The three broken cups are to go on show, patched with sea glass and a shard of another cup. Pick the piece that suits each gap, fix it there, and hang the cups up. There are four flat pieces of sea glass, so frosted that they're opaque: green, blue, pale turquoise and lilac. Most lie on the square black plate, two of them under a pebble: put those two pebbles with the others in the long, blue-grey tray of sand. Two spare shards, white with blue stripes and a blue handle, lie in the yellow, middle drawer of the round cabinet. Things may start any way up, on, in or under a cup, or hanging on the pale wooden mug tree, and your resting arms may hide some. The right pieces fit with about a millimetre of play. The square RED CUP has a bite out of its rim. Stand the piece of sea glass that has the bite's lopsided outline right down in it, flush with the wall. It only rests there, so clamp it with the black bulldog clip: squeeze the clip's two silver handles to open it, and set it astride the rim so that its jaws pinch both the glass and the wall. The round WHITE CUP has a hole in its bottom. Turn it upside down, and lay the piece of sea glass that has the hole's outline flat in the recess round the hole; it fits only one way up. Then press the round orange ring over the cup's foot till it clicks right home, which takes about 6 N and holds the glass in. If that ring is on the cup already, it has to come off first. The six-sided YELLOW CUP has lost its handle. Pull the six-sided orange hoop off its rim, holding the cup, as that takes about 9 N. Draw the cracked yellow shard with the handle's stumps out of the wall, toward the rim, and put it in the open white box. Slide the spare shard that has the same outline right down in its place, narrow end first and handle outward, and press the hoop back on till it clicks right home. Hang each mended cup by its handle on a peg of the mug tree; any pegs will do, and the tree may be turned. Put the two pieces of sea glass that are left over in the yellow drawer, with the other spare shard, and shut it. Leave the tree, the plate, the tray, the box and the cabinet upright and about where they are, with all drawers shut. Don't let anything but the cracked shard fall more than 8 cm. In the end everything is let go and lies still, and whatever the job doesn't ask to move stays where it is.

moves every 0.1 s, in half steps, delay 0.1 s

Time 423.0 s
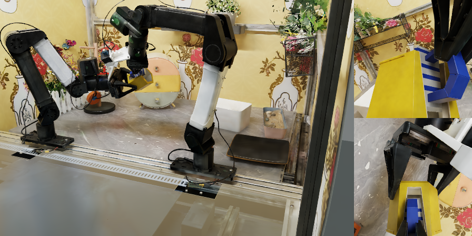C520 R461565541483576562481435574011 L464577551598491480484533407067

R475502506504500507491 L500506500
R479504504503500506491 L501504501
R480504503 L500504500
R480504503 L501504501
R482504504 L501504501
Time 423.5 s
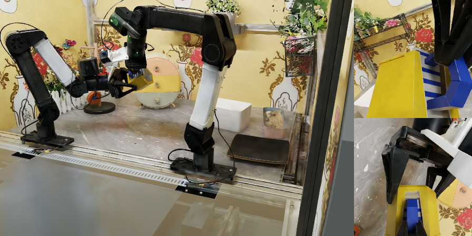C520 R460565542483576563482435573011 L464577551598491480484533407067

R483502503 L501504501
R487500501 L501504501
R489496500 L501504501
R492496500 L501504501
R492496500 L501504501
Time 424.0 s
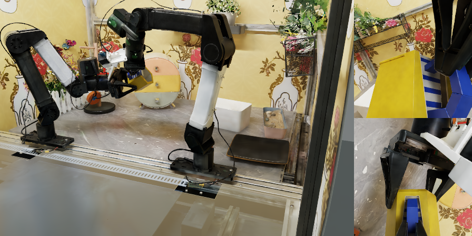C520 R459566542483575564482434573011 L464577551597491480484533407067

R492496500 L501504501
R492496500 L501504501
R492496500
R493496501
R493496501
R494496500
R494496500
R494496500
R494496500
R494496500
R494496500
R504490496
R513482490
R521476487
R530468482503496503491
R535464479
R538462476 L501506501
R534468477 L499512501
R530474482 L500514503
R525476483 L500514503
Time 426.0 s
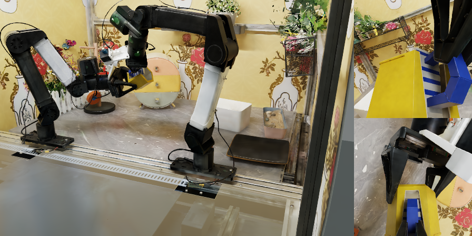C520 R461564541481574564483433572011 L464576551597490479484534407067

R525476483 L500514503
R524476484 L500512503
R524476484 L499512504
R521478487 L499510504
R516480490 L499508504
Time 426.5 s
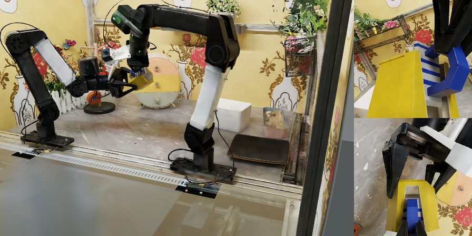C520 R463562539480574564482433572011 L464578552598492480484532407067

R510492499
R513518507496506490491 L496474490508506489490
R511538508493506484491 L496456487511508483490
R511536506493504484491 L496456487513508482490
R514528506496504487491 L496458490511506483490
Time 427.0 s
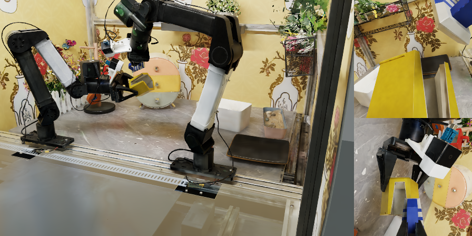C520 R462558538476573564483432571010 L464583553599497483484527405067

R514520503497504492491 L497462492510506484490
R510514501499502493491 L499472493508504489490
R506506500 L500482497504502493490
R503502503 L501490499
L503494500
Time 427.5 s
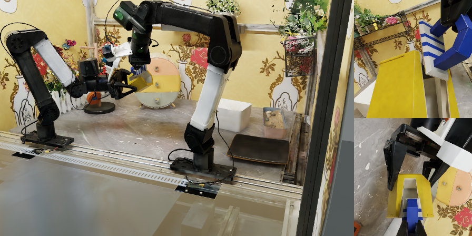C520 R464560538480575563482433572010 L463578552598492480484532407067

L503498503
hold
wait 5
R499504504500502500491
R497508506499504501491
R496508507
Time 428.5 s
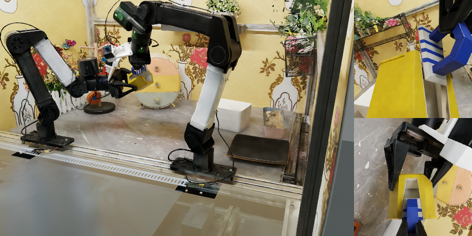C520 R464561539481575563481434573011 L464577552598491480484533407067

R493508507
R492504506
R493500504
R494498503
R494496503
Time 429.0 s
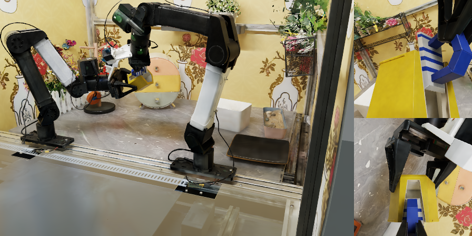C520 R464562539482575563481434573011 L464578552598491480484533407067

R493496501
R493496501
R496498501
R496498501
hold
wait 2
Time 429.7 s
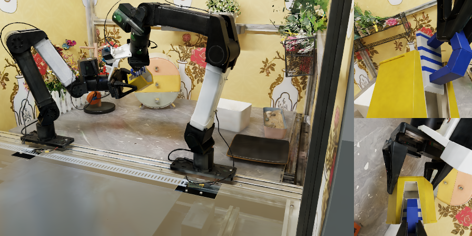C520 R463562540481575564483434573011 L464578552598491480484533407067

hold
R497502500
R496504501
R492506503
R490508504
R486512506
R486512506
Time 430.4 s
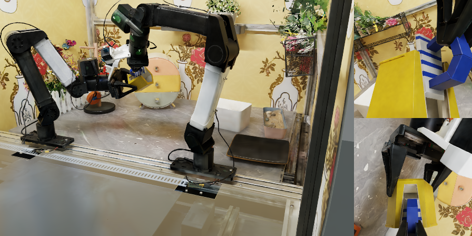C520 R462563541481575563483434573011 L464578552598491480484533407067

R483512506
R483510506
R483510506
R484510507
R484508507
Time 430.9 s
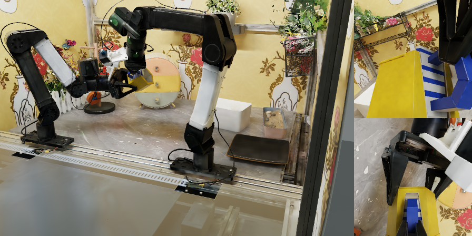C520 R460566542482575563483434574011 L464578552598492481484532407067

R489504503
R492502503
R496500501
R496498501
R496498501
R496498501
R496498501
R496498501
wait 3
R499498501500502500525
R499498501500502500525
